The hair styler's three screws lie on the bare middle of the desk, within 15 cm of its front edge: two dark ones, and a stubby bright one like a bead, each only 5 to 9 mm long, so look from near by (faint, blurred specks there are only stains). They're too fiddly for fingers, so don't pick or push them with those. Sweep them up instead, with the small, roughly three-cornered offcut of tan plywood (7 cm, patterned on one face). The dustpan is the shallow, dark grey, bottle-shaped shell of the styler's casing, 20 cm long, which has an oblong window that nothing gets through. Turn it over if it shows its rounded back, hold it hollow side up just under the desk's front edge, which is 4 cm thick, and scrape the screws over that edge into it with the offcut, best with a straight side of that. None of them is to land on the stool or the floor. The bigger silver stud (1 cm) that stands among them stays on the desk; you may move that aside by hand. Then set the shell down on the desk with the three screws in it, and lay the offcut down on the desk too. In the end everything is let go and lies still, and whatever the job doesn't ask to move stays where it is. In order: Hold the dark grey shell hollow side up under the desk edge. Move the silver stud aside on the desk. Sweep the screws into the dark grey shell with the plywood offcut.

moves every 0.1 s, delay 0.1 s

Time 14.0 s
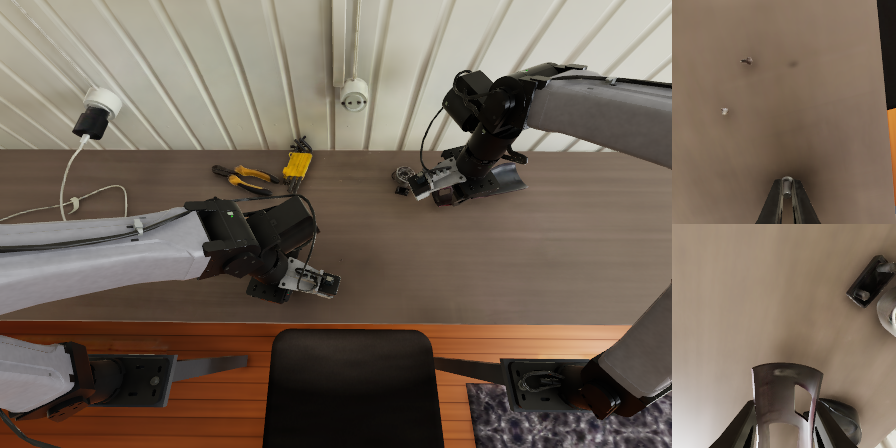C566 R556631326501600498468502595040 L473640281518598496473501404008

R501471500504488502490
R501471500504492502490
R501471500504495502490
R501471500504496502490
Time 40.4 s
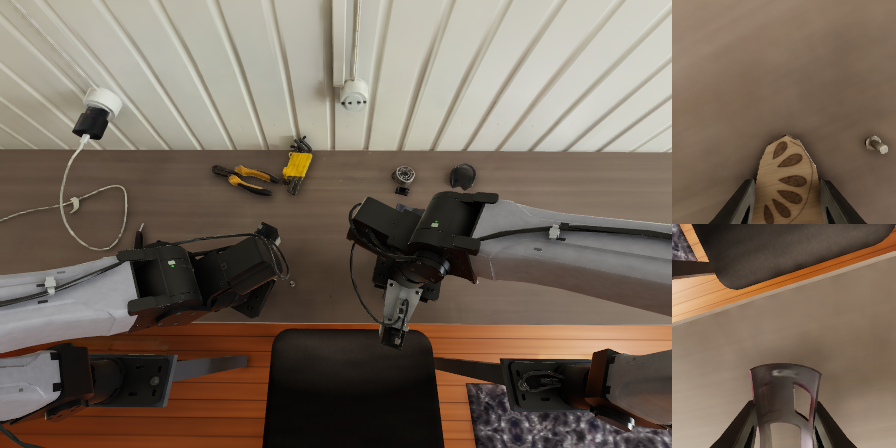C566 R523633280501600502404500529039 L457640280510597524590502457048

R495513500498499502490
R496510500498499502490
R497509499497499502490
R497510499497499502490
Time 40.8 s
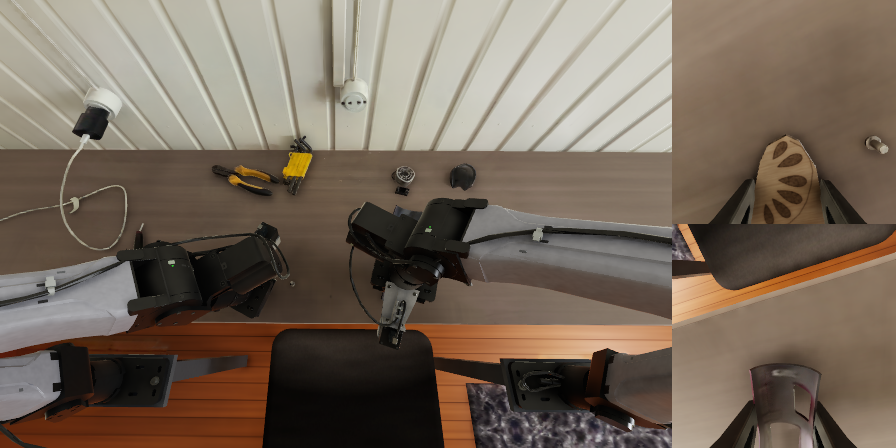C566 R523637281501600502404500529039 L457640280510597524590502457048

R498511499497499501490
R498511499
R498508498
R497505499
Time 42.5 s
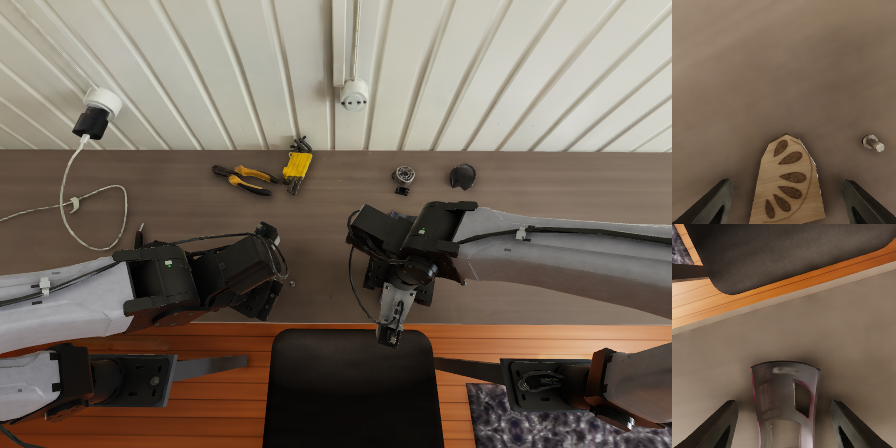C566 R523640280500600500404500528069 L457639280511596524590501457080

R500493500 L500494500
R500487500 L500489500
R500477500 L500478500
R500466500 L501468501
R500455500 L503460502
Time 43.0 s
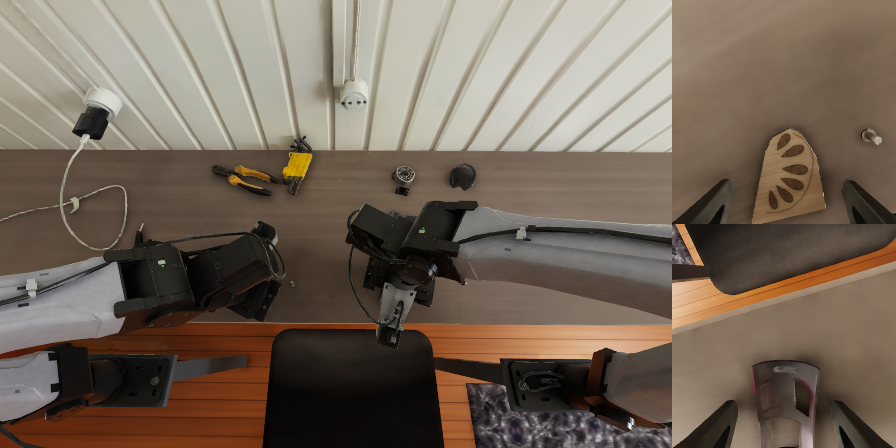C566 R523639280500600499404500528069 L456636280510597524590501457080

R502449499 L503458502
R505452497 L500465500
R507458496 L497472499
R508470495 L496483498498500503500
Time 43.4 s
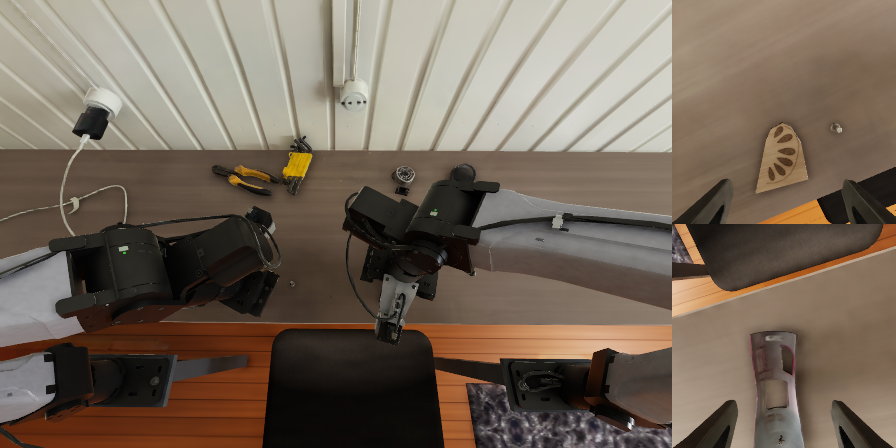C566 R521629281498600500404498528069 L458625281513596525590499457080

R507478496 L498489499
R506482496 L500493501
R504483497 L502493502
R503483498 L504493502
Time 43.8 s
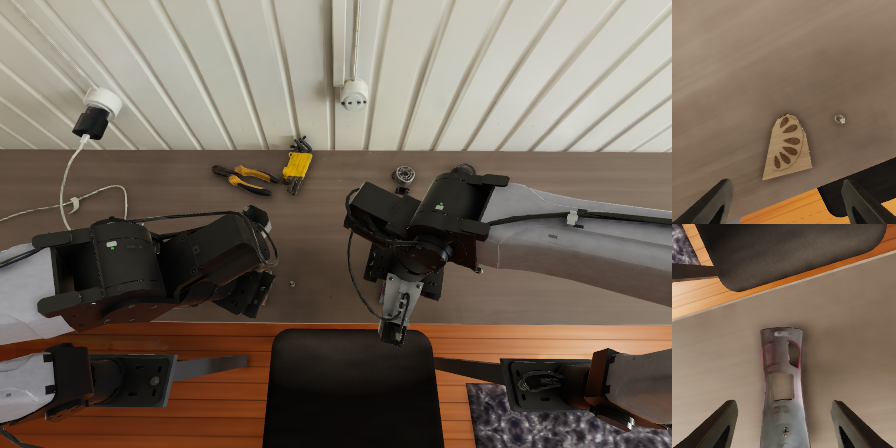C566 R522627281500600499404501528069 L456623280510597524590501457080

R502483499 L504493503
R501484499 L504495502
R501489500 L502498501
R502496499
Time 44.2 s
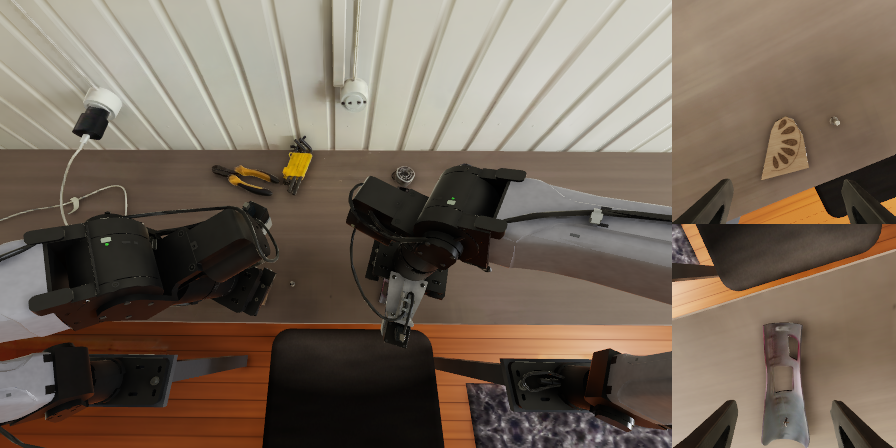C566 R522623281499600500404499528069 L457621280511596524590500457080

R502501500
R501502501
R500502501
R500502501
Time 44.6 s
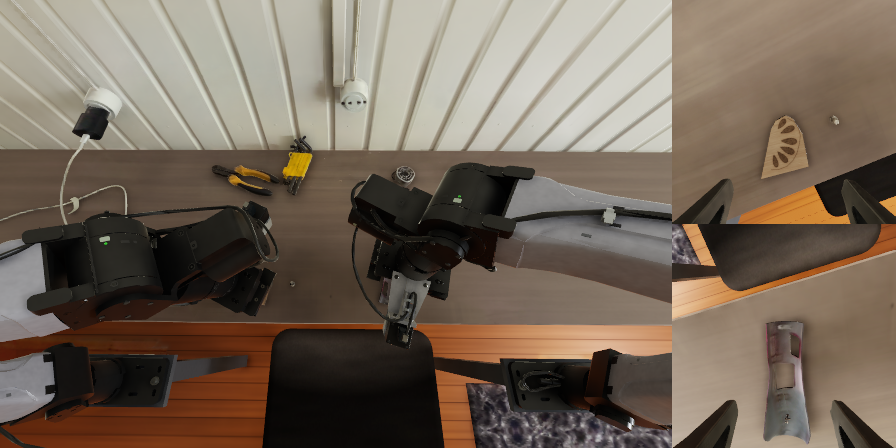C566 R523622280499600500404499528069 L457621280511596524590500457080

hold
R500501501
R500501501
hold
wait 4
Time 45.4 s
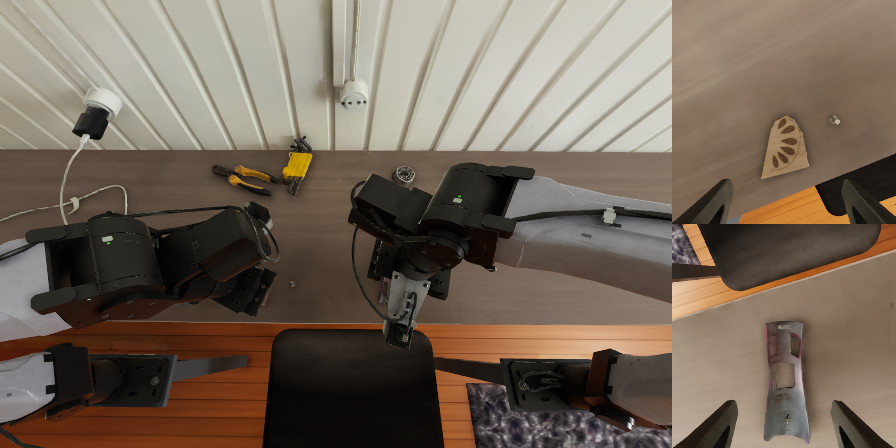C566 R523622280499600500404499528069 L457622280511597524590501457080

hold
hold
hold
hold
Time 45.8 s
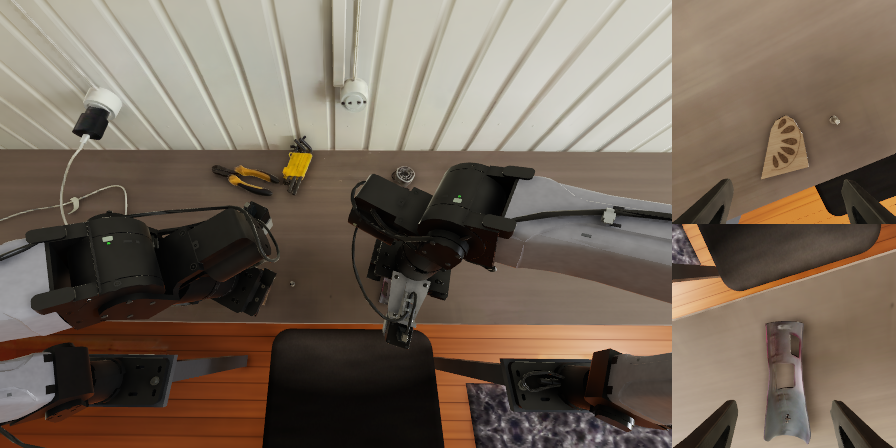C566 R523622280499600500404499528069 L457622280511597524590501457080

hold
hold
hold
hold
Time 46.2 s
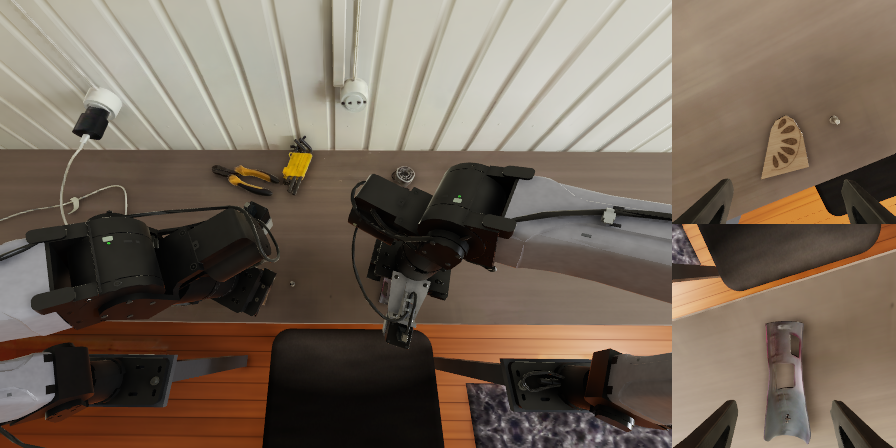C566 R523622280499600500404499528069 L457622280511597524590501457080

done
